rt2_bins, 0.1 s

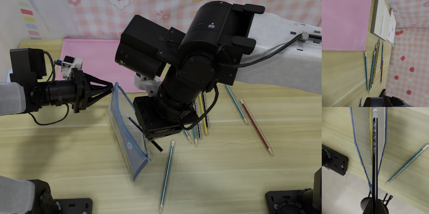R 123 63 184, -12 32 -94, 30 -89 -34, 6. L 297 179 100, 34 -86 -38, 15 -34 93, 16. Camera -52 59 596, 50 -3 -87, -4 -100 1

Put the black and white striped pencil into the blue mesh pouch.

0 133 132 122 128 127 128 255 128 128 128 128 128 128 255
